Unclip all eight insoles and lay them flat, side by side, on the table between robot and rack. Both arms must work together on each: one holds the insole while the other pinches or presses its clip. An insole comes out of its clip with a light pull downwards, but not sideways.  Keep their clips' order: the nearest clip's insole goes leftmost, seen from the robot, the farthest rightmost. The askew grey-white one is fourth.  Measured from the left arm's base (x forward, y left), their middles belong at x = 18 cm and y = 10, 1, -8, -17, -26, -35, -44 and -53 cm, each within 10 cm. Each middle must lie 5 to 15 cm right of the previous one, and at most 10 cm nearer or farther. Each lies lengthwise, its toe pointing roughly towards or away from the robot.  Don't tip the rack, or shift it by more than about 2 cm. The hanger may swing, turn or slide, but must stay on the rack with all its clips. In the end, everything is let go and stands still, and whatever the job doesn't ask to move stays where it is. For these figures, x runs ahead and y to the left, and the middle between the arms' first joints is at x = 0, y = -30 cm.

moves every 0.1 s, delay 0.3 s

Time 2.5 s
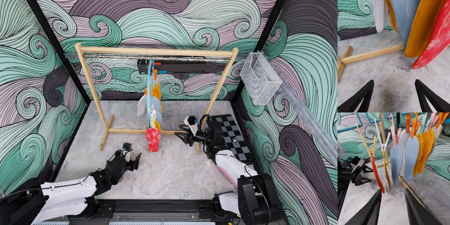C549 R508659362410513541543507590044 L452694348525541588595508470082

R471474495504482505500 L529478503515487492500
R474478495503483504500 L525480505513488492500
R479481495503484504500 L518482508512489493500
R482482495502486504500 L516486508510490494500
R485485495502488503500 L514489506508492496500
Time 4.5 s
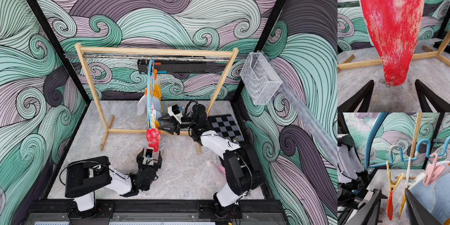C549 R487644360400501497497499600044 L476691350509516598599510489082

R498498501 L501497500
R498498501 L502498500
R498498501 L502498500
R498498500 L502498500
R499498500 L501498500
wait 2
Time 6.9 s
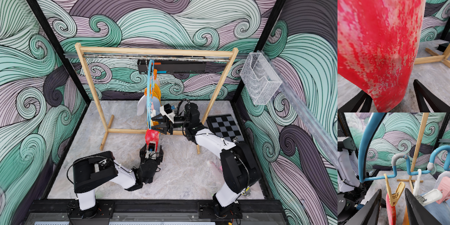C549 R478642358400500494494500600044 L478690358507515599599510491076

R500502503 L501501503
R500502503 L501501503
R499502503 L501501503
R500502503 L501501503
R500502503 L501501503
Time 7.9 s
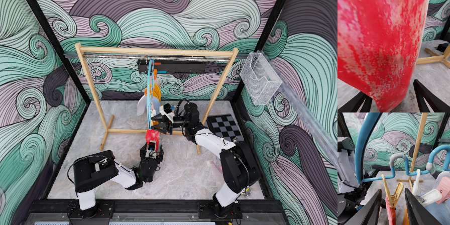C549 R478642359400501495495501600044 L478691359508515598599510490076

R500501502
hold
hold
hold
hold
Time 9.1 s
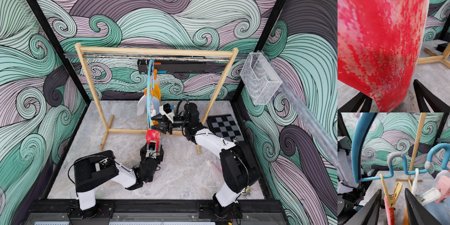C549 R478642359400501496496501600044 L478690359508515599599509491076

R494500499 L490506496499482503500
R497499500 L487506496499487504500
R499498500 L489507495499491504500
R499498500 L490506494499495504500
R499498500 L494504495500497503500
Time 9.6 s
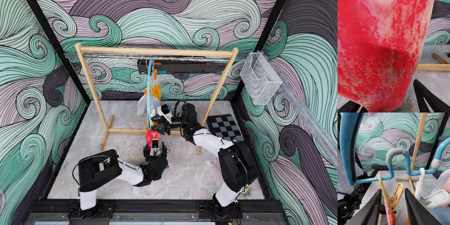C549 R475644359400502496496502600044 L479689361491515598599507509076

R500498500 L496502495500498502500
R500498500 L497502496
R499497500 L497502496
R500497500 L497501496
R500497500 L497501496
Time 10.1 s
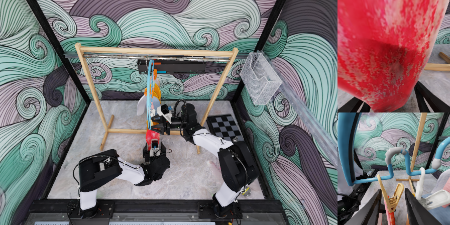C549 R475644359400502496496502600044 L478691361486515598599508513076

R500498499 L497501496
R500498499 L497501496
R500498499 L497501496
R500498499 L497501496
R500498499 L498501497
R500498499 L498500499
hold
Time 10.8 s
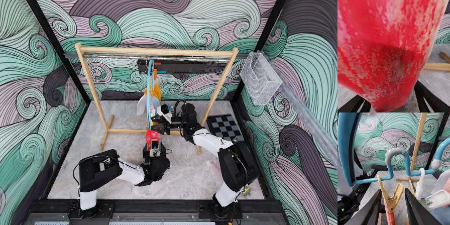C549 R475644359400502496496502600044 L477691360485515598599509513076

hold
hold
hold
L499500499500500500495
L499500499500500500495
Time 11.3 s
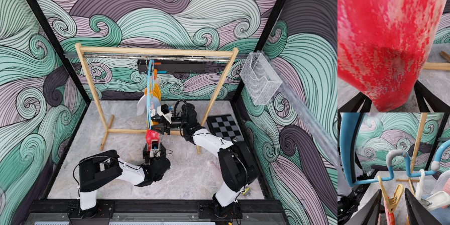C549 R475643359400501496496501600044 L477691360485515598599510514076

L499500499500500500494
L499500499500500500494
L499500499500500500494
L499500499500500500494
L499500500500500500494
L499500500500500500494
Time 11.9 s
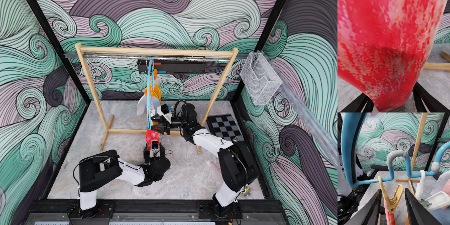C549 R475643359400501496496500600044 L477691360485515598599510514066

L499500500500500501494
L499500500500500501494
L499500500500500501494
L500500500500500500495
L499500500500500500495
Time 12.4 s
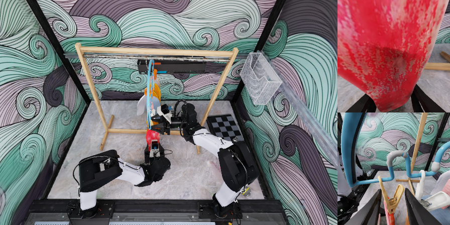C549 R475643359400501496496500600044 L477691360484515598599510514057

L499500500500500500507
hold
hold
hold
R500500500500500500495
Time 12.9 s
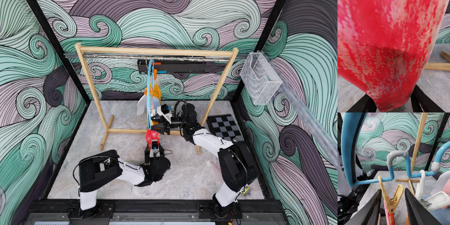C549 R475643359400501496496500600044 L477691360484515598598510514056

R500500500500500500495
R500500500500500500494
R500500500500500500494
R500500499500500500494
R500500498500500500494
R500500497500500500494
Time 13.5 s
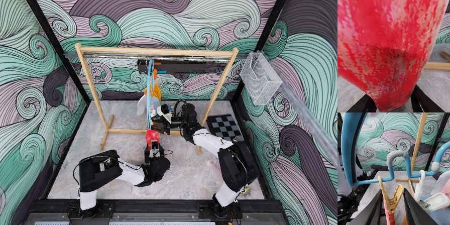C549 R475643359400501496496500600036 L477691360484515598598510514056

R500500496500500500494
R500500495499499500494
R501500494499499500494
R501500494499499500494
R501500494499499500494
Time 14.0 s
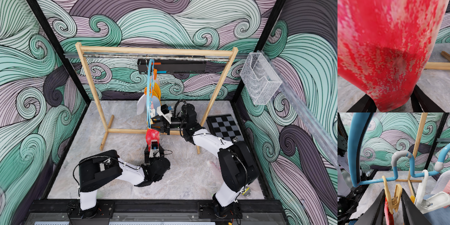C549 R475643359400501497497500600027 L477691360484515598598510514056

R501500495499499500494 L501503500
R500500495498499499495 L501506500
R500500495497499499495 L497503490495501500500
R500501494497498499507 L492499479490502500500
R500501495497498499500 L477497478484503500500
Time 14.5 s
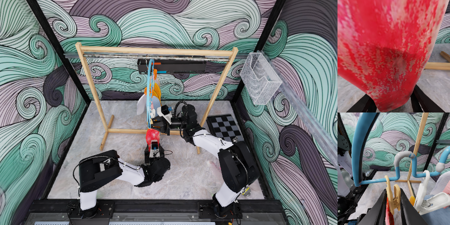C549 R475643359400500498498498600022 L477691359485515598599510514056

R501501495497498499500 L465496481479503499500
R502502497497499499500 L466502488482501500500
R502505499496500498500 L460505494482500500500
R502506499496500498500 L457506498482500499500
R502506500496500498500 L461505498483500499500
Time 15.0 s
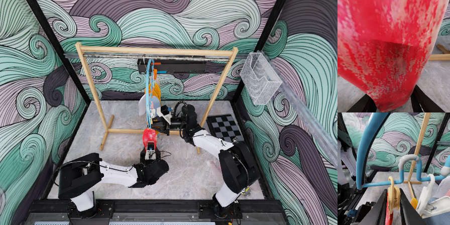C549 R475642358400499496496497600021 L472690353490530595599512506056

R502504499497499499507 L462507497481502499500
R502503499 L463513496479505501500
R502503499 L463515496480505502500
R502503500498500499507 L464515494478506502500
R502503500 L465517492477508502500
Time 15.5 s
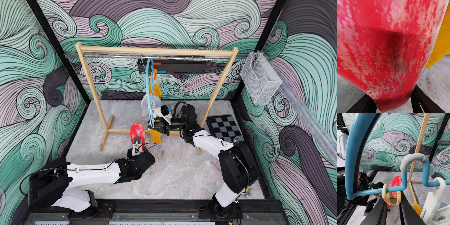C549 R475642357400500496496498600018 L457689353491547588599509506056

R502503500 L466517491478508503500
R501503499 L465517486477508502500
R501503499 L467518483476509502500
R501503499 L467517482477508501500
R502502500 L467516479477508500500
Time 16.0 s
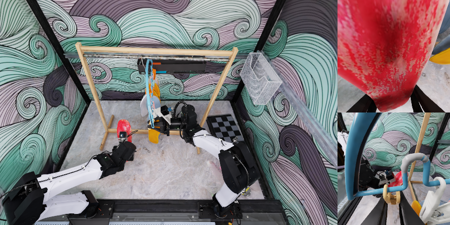C549 R475642357400500496496498600017 L439690354492565576600508504056

R502502500 L468515477477508499500
R501502500 L469513476477507499500
L470511475478507498500
L471507476479507497500
L470504476481506496500
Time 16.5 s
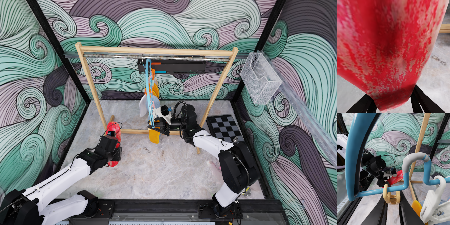C549 R475643357400500496496499600017 L422695349492581557600508501056

L484501483486507496500
L485502481486507496500
L482503479485506496500
L471504476483503496500
L481502481487503496500
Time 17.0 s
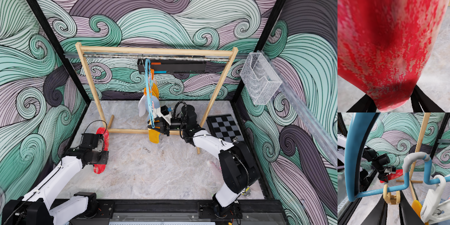C549 R475643357400500496496499600017 L408699341493592538600508500056

L482502481487504496500
L480502479486504495500
L471503476484502495500
L482501482488503496500
L484502482488504496500
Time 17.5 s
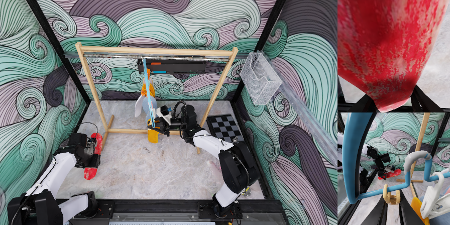C549 R475643357400501496496500600017 L396701333494597522600506500056

L480503480487504496500
L474503479486501496500
L473506478485501496500
L477506480486502497500
L479506481487502497500
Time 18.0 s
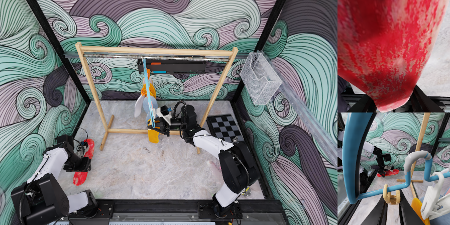C549 R475643357400501496496500600017 L385704326496600506600504501056

L488503486491502497500
L494505490492502497500
L498508493493501497500
L498511493493500497500
L498510494494499497500
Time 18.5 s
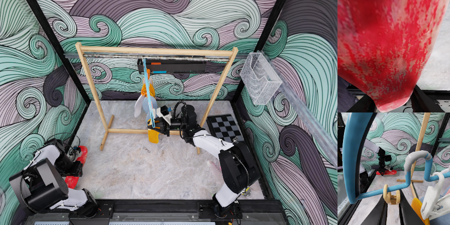C549 R475643357400501496496500600017 L375707320497600492600503502056

L499508495495499497500
L501508495496499497500
L503509495496499497500
L504510494496499497500
L505511493495499496500
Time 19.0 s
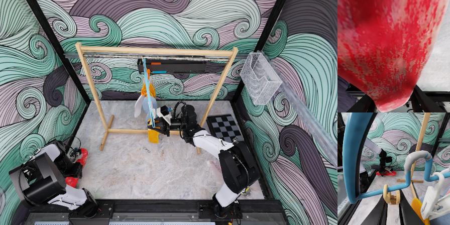C549 R475643357400501496496500600017 L374711319498599486600502500056

L506508493495499496500
L506505494496499496500
L506503494496499496500
L507503494497499496500
L507503494496499496500
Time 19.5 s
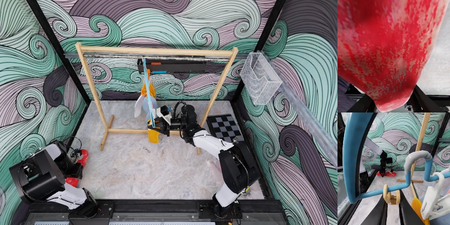C549 R475643357400501496496500600017 L373714319497599484600503500056

L507502494497499496500
L507502493497498496500
L507502493497498496500
L508502493496499496500
L508502493496499496500
L508502493496499496500
L508502493497498496500
L508502493497498496500
L507502493497498496500
L507501494497498496500
L507501494497499496500
L508501494497499496500
L508501494497499496500
L508501494497499496500
L507501494497498496500
L507501494497498496500
L507501494497498496500
L507501494497499496500
L507501494497499496500
L506501494497499496500
L506501495497499497500
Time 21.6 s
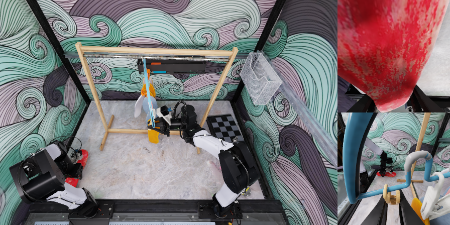C549 R475643357400501496496500600017 L373714318497599484600503500056

L505501496497499497500
L505501496498499497500
L504501496498499497500
L504500497498499498500
L505500497498499498500
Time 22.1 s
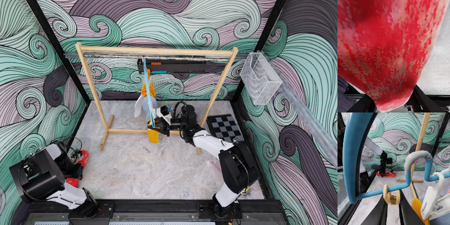C549 R475643357400501496496500600017 L373714318498598483600502500056

R500500502500500500526 L508493497500499497527
R500500504500500500526 L512487497501500497527
R500500505500500500514 L517474503508502496516
R500500506 L522464510515504495500
R502500506 L531468517518505494500
R503499506 L540477522517507494500
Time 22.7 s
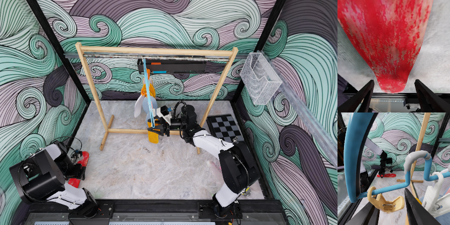C549 R475643357400501496496500600042 L374713317498599483600502500082

R504500505 L544485523515507493500
R506499505 L546491522514504492500
R507500504 L545492522514502492500
R509499503 L545492525516501493500
R507500502 L531494519512499494500
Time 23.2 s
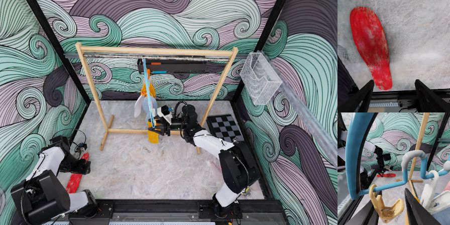C549 R476643358400501496496500600042 L385703325499600505600502490082

R508500501 L530493521513499494500
R510500500 L532493523514499495500
R513499500 L540491527516502495500
R510498500 L530492522513500495500
R510498501 L528491523514498495500
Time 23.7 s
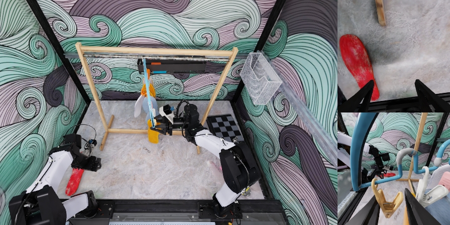C549 R478643359400501496496500600042 L399701331503598518599499485082

R511499503499500500500 L531491524515498495500
R513499504 L540489527518501495500
R510499503 L527490523515499496500
R509498505499502500500 L526489524516497496500
R509498508499503500500 L529488525517497496500
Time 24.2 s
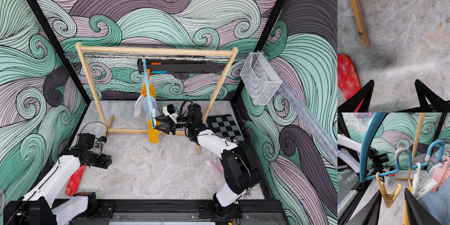C549 R482643360400501497497500600042 L413699338508594532598499479082

R511497511499504500500 L537487526519499496500
R512497514499505500500 L539485527522498495500
R511496515498505500500 L539483528524497495500
R509495514498505500500 L536482526523496495500
R508494514499505500500 L537480526524495494500
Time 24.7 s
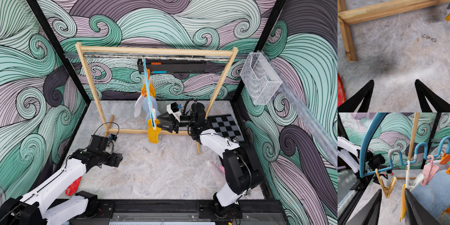C549 R486642362400500500500501600042 L427698343513588546596499473082

R508493515499505500500 L538480526525494494500
R507492515499505500500 L534483522522495494500
R506492514499505500500 L535481521524494493500
R505494513499504500500 L537478520526493492500
R504495512499503500500 L533479517523494493500
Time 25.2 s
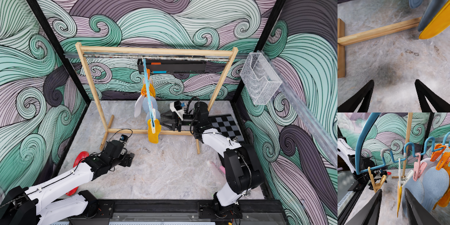C549 R489642366400501505505502600042 L443696348517575564595504470082

R503495510 L535477516524494492500
R502496509 L536474517526493490500
R501497508 L531477514523493491500
R501497508 L534477515524494490500
R501497508 L534473517525494489500
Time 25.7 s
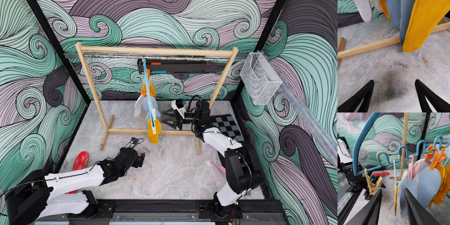C549 R491641368400500507507502600042 L457695351518559579595509471082

R501498508 L532475516523494490500
R501498508 L530473517522496490500
R501499507 L527469520520496489500
R500501506 L526469521518496489500
R500501506 L524471517516497491500
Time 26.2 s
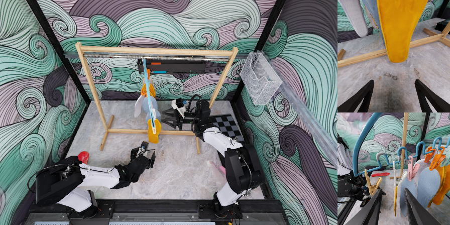C549 R491640368400500507507502600042 L469696353518540590596513474082

R500501506 L520475514513498492500
R500501506 L515479512511499493500
R500501506 L513482511509499494500
R500502505 L512484511508499494500
R500503504 L512485511507499495500
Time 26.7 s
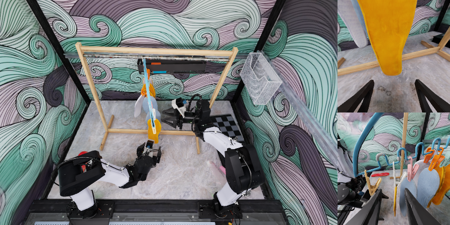C549 R491640368400500508508502600042 L476692358518526595597512479082

R500504503 L511486511507499495500
R500503503 L509487509506499495500
R500503502 L506488507505499496500
R500503502 L504489506504499496500
R500503502 L503489505504499496500
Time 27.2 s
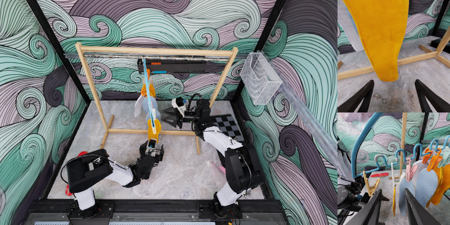C549 R491639369400500508508502600042 L480691361519520596597512479082

R500503502 L503490505503499496500
R500503502 L503491505503499497500
R500503502 L503492505503499497500
R500503502 L503492505503499497500
R500502502 L503492505503499497500
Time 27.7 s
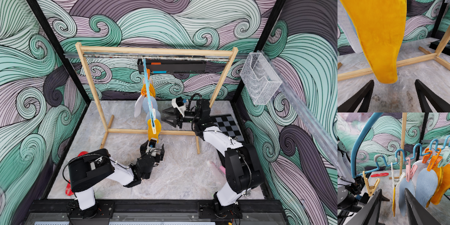C549 R491639369400500509509502600042 L480690361519518596597511479082

L503492505503499497500
L502492505503499497500
L502492505503499497500
L502492505502499497500
L502492505502499497500
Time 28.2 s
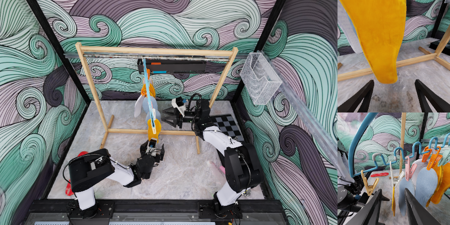C549 R491640370400501509509503600042 L480690361519518596597511478082

L502493505502499497500
L502493505502499497500
L502493505502499497500
L502493505502499497500
L502493505502499497500
L502493504502499497500
L502495502
L501497501
hold
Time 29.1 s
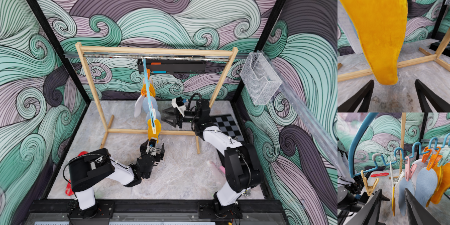C549 R491640370400501509509503600042 L481689362519517597597510479082

hold
R496501502 L495500504501499500495
R492501504 L489500507501499500495
R488501505 L484501509501499500495
R486501505 L482504508
R486500502 L489505503
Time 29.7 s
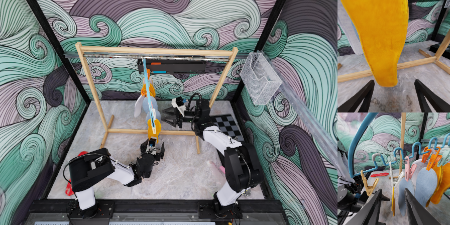C549 R491640370400501509509503600042 L480688363518515597598509480079

R487500500 L496503501
R485500500 L502502501
R482500499 L502503503
R485501499 L502504502
R487501499 L503504505
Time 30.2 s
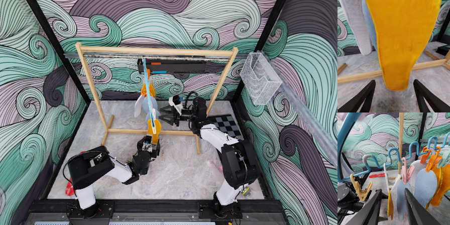C549 R487640373400501510510503599042 L475688367515514598598508483076

R489501500 L505503507
R488500499 L506501510
R488500498 L506500509
R491500498 L506500505
R492500498 L505501505
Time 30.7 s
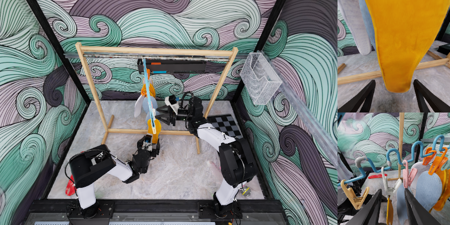C549 R483641373400501510510503599042 L474689369515515598598509483076

R491500498 L505502506
R490501498 L505501507
R491501498 L505501504
R494501498 L505501501
R496500497 L504501500
